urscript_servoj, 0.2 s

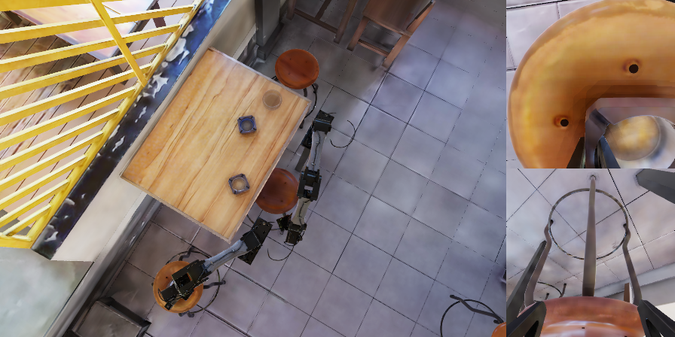R joints 106 176 122 -48 11 -39, -90 105 -266, 24 -15 -96, 56 83 1, 91. L joints 61 161 85 0 -5 -22, 196 704 -258, 3 25 -97, 99 -11 0, 12. Camera -44 398 1789, 12 -21 -97, -86 -50 0
servoj([1.8575, 3.0756, 2.1372, -0.8331, 0.1966, -0.6750]) # right
rq_move(3) # right
servoj([1.0679, 2.8072, 1.4770, 0.0040, -0.0909, -0.3896]) # left
rq_move(222) # left

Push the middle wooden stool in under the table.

servoj([1.8399, 3.1747, 2.1654, -0.7705, 0.1740, -0.6732]) # right
rq_move(1) # right
servoj([1.0619, 2.6641, 1.3928, -0.0644, -0.0921, -0.3924]) # left
rq_move(255) # left
